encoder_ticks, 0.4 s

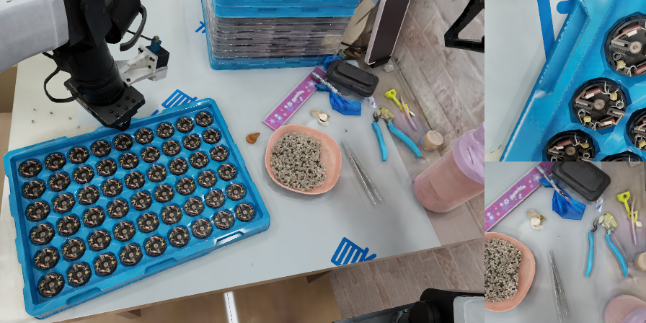R joints -14 77 99 -83 -7 -11, 280 -356 326, 50 0 -87, -1 -100 -1, 95. L joints -29 133 114 -68 2 22, 401 74 63, 4 -5 -100, -79 -61 0, 13. Camera 56 -9 553, 44 -19 -88, -20 -97 11
1893,2921,3171,1105,1973,1919,95,1713,3556,3342,1278,2069,2303,13

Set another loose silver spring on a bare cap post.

1893,2921,3171,1105,1973,1919,95,1814,3618,3482,1169,2060,2270,14
